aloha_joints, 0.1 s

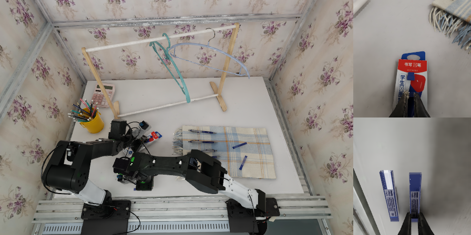R joints 76 137 111 -64 0 -13, 110 141 13, 0 -1 -100, 100 -1 0, 10. L joints -11 92 32 8 28 31, 319 165 37, 45 -56 -70, -78 -63 0, 10. Camera -129 -7 923, 54 1 -84, -1 -100 -2
[-0.184, 1.613, 0.559, 0.134, 0.492, 0.546, 0.11, 1.325, 2.396, 1.936, -1.118, -0.003, -0.235, 0.11]

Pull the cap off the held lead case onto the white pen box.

[-0.184, 1.613, 0.559, 0.134, 0.492, 0.546, 0.25, 1.326, 2.394, 1.931, -1.115, -0.002, -0.234, 0.24]
